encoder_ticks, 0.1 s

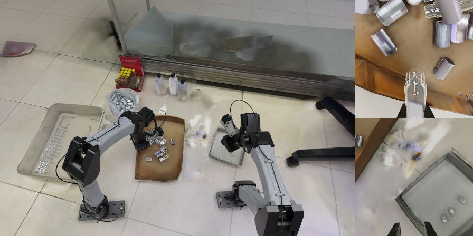R joints -3 56 49 -59 -19 -21, 222 -267 164, 41 31 -86, 41 -91 -13, 26. L joints -35 105 78 -65 0 34, 265 122 81, -3 3 -100, -93 -35 2, 16. Camera -143 -40 989, 52 -2 -85, -8 -100 -2
2010,2683,2608,1379,1827,1806,26,1644,3246,2935,1310,2046,2433,16

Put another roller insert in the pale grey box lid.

2010,2683,2608,1379,1827,1806,27,1652,3231,2954,1298,2046,2435,9
